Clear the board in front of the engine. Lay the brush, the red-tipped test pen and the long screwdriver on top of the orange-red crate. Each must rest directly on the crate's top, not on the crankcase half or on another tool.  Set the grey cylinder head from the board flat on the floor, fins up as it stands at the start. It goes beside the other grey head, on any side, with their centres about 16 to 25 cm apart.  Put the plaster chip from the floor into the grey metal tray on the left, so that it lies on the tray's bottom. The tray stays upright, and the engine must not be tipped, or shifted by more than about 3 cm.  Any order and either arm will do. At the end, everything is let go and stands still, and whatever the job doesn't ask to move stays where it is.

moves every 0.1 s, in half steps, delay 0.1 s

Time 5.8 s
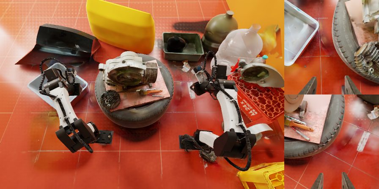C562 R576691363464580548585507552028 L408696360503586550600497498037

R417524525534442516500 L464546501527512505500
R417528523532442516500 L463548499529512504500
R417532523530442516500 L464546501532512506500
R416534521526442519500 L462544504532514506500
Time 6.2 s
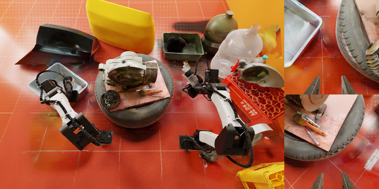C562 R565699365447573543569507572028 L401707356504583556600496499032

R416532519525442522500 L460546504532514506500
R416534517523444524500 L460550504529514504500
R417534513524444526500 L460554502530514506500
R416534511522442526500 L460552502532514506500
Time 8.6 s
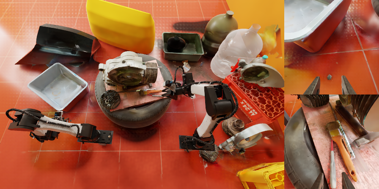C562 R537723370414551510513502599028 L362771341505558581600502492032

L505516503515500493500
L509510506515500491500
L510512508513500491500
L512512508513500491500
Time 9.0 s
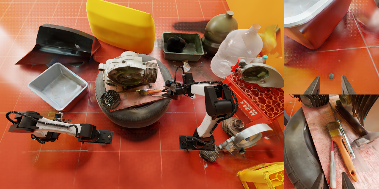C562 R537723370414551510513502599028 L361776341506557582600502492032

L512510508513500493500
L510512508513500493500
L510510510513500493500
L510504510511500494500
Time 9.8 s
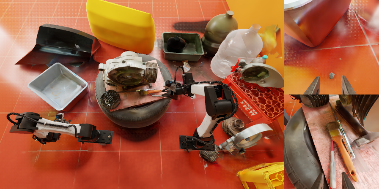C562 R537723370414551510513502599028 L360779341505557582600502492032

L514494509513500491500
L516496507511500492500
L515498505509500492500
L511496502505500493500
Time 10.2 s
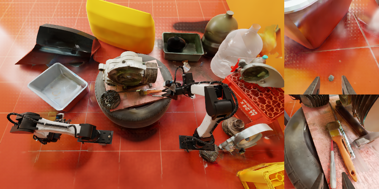C562 R537723370414551510513502599028 L361779342506553585600501492032

L506498501
L504500499
hold
hold
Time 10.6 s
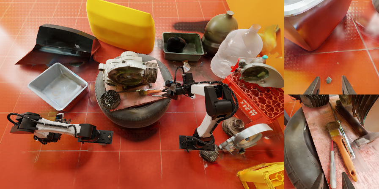C562 R537723370414551510513502599028 L362778342507552585600499492032

hold
hold
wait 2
R497510505502498500500 L496516499
R491518506504498501500 L491530498
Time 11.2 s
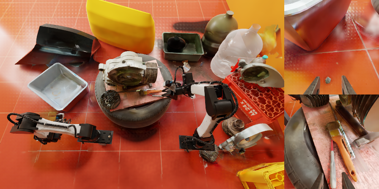C562 R537723369414551510513502599028 L362779342507551585600499492032

R487526509506498501500 L491540498
R484520511513496502500 L491538498
R486512513513498502500 L491526498
R487510515513498504500 L489520498499498506500
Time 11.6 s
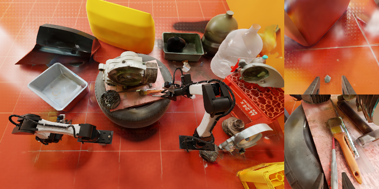C562 R536727369414551508511503599028 L362784342509551585600496492032

R489512515513498502500 L490514500499498506500
R488514513511498502500 L488516500497498507500
R490508510511500502500 L488512500499498506500
R492502510509500502500 L486514503499498506500
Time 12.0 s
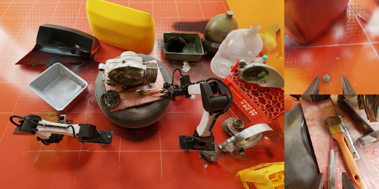C562 R535730370414550509510500599028 L362787342509551585600497492032

R494498509509500502500 L489516504499500506500
R496498509506500501500 L489518504
R495498507506500501500 L491512504
R495498507 L491506504
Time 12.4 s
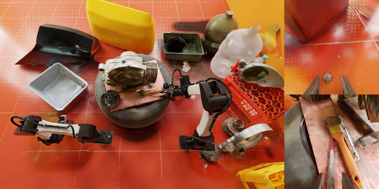C562 R535730371414550510510498599028 L362789342508551585600497492032

R497498507 L491502504
R499500504 L491502504
L491502504
L491500504
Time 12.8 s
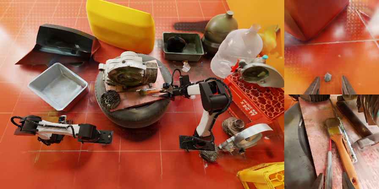C562 R534730371414549511510495599028 L361789342508551585600498492032

L492500502
L496500503
hold
hold
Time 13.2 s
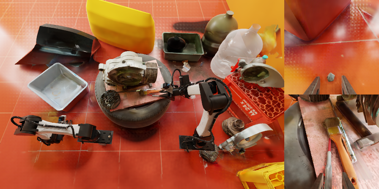C562 R534730372414549511510495599028 L360789342506552585600500493032

hold
hold
hold
hold
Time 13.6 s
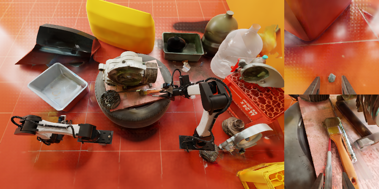C562 R534730372414549511510496599028 L360789343506552585600500493032

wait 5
L498506500
L496510503
L497512505
L496516503
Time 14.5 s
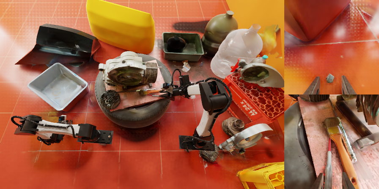C562 R534730372414549511510496599028 L361790343507552585600499492032

L496518501
L494518499
L492516500
L492512500
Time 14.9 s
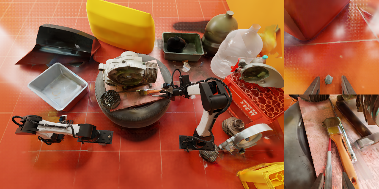C562 R534730372414549511510496599028 L361791343507552585600499492032

L494510499
L494510499498498502467
L494510499498498502467
L496510499498498500488
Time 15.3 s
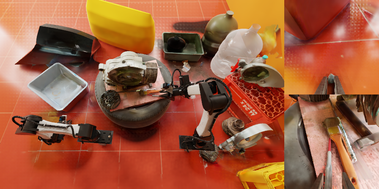C562 R534730372414549511510496599028 L361791343507552585600499493010

L498510498498500500491
L498510498498500500491
L500508498498500500491
L499508496
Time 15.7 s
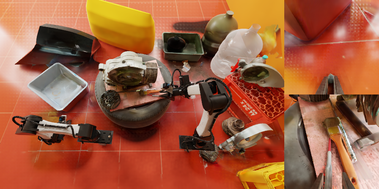C562 R534730372414549511510496599028 L360791344506550586600499493009

L501508496
L501508496
L501508496
L501508496
L501508496
L501508496
L501508496
R499508496496500501500 L503484495
R501514494494500499500 L505458495
R500524492492500500500 L511430496
R500528492489500498500 L511402496
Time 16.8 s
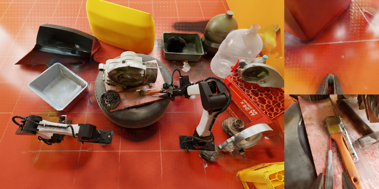C562 R534731371414550510510497599028 L362791343507552585600498493009

R500528492489500498500 L500382500
R500526492492500500500 L498378502
R501514496 L509380502
R502512498 L519384502
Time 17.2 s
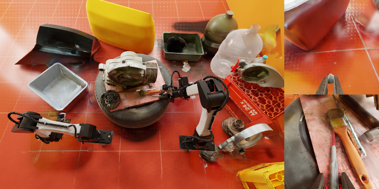C562 R534735370414551507510502600028 L364777343506553584600501493009

R502512498 L523390502
R502512498 L523394502
R502512498496502499472 L518422500
R504510497496502499472 L515448501503500493491
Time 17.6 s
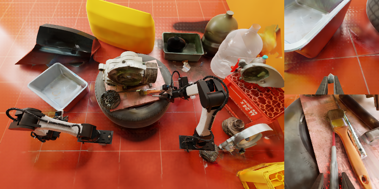C562 R534735370414550507509501600013 L366763342505554584600502493009

R504510497495502497488 L513468502503500493491
R504510497495502497488 L513472502503500495491
R504510497497502496488 L509472502
R520506496 L509472502
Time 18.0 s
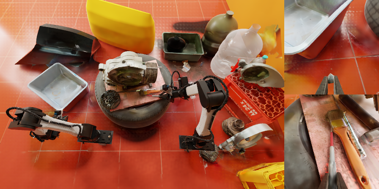C562 R534735370414550507509501600013 L367762342506554584600500493009

R538502496 L503472504
R552500494 L500478502
R564496493499502496490 L500488502
R562484494 L503494504
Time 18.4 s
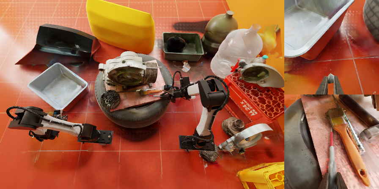C562 R537735369413549507509502600013 L367759342506554584600500493009

R554474493 L503496504
R544466495 L500496502
R535460499505500495490 L498498502
R526452505507498496490
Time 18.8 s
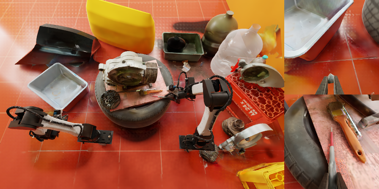C562 R544735367413550506511506599013 L368759342506553585600499493009

R518448511512498498490
R516442517514498499490
R515436522516498501490
R513434524519498502490
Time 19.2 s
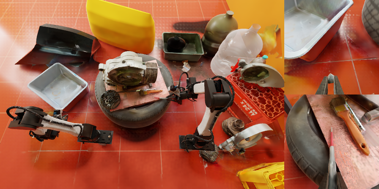C562 R547734365415552504511510599013 L368759343506552585600499493009

R513434524519498502490
R510440520519498502490
R509446523519500502490
R507450523519500504490
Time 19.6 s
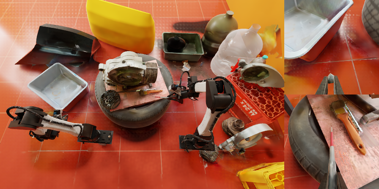C562 R548731365415552503510510599013 L368759343506552585600499493009

R505452524519500504490
R505452524519500504490
R505452524519500504490
R504456522517498503490
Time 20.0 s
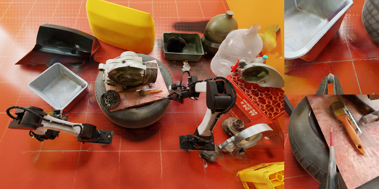C562 R548729366415552505511507599013 L368759343506552585600499493009

R501468516513498504490
R499484506505498503490
R497496496
R497496496
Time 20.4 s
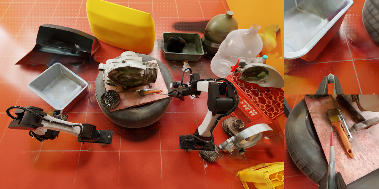C562 R549726369415552508510502599013 L368759343506552585600499493009

R498496498
R498498498
hold
hold
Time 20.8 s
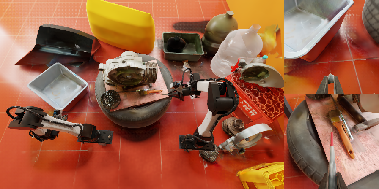C562 R549725368414551507510502599013 L368759343506552585600500493009

hold
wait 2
R524494497502514502490 L494482511496498499491
R547486492502528502490 L488462523492496500491
R571480490503542504490 L482440534488496500491
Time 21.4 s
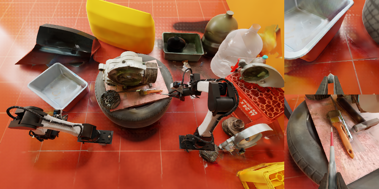C562 R550725368414551510513502599013 L368758343507552585600499493009

R578474492505548503490 L475424540482492504491
R581476496505550503490 L475426536480490500491
R581476496503550504490 L480432535479488496491
R581478496503552504490 L482442534476486493491
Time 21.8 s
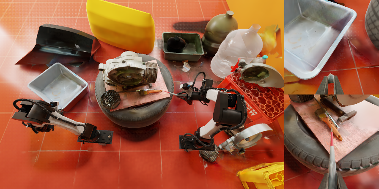C562 R564720365419549532537501593013 L364746351504556583600503493009

R581478496501552504490 L477442537474484491491
R582480494501552504490 L466448546472482493491
R585482495501552504490 L462456553469482496491
R587486495501552504490 L460480555462480495491
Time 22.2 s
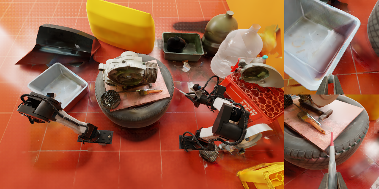C562 R579715363432546557564500577013 L360737361503565576600501496009

R589488494501552504490 L460496557458478496491
R591490496501552504490 L458514555456476497491
R591490496500552502490 L459536551456476495491
R593492496500552502490 L462562542456476493491
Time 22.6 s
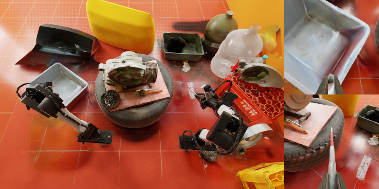C562 R592712361446544572581501559013 L356734373500574567600501499009

R595492497500554500490 L463570538454476493491
R600496498502556498490 L462568536458478496491
R604498499501556496490 L461564538465480499491
R608500501503558495490 L464568534473480499491
